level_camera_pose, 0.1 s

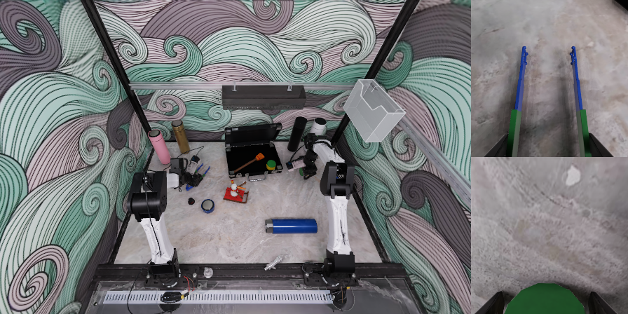R 375 862 622, 0 100 -2, -9 2 100, 71. L -213 853 595, 34 72 61, 88 -1 -48, 60. Camera 876, 0 76 65, 100 1 0
R594716406500600498491502600071 L447713399534572561588499452060

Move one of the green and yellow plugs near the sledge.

R593712405500600499491501600071 L450707392540574554582497444058
